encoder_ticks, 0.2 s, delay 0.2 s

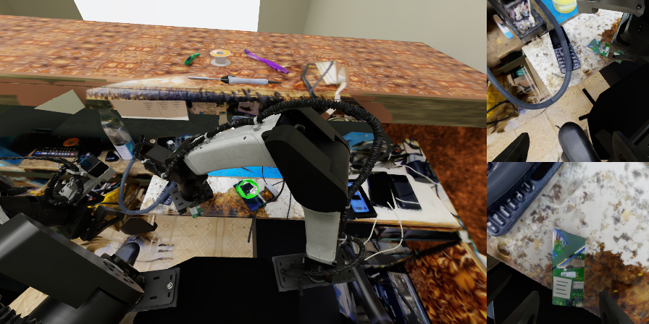R joints 60 110 75 -46 5 33, 208 94 35, 16 9 -98, 45 -89 -1, 55. L joints 54 58 47 -82 37 95, 153 269 144, 46 -39 -80, -64 -77 0, 75. Camera -83 1 553, 65 -12 -75, -12 -99 5
2727,3301,2906,1521,2109,2420,55,2662,2709,2584,1116,2469,3127,75

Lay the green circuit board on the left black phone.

2730,3305,2914,1526,2131,2425,54,2662,2709,2584,1116,2469,3127,75
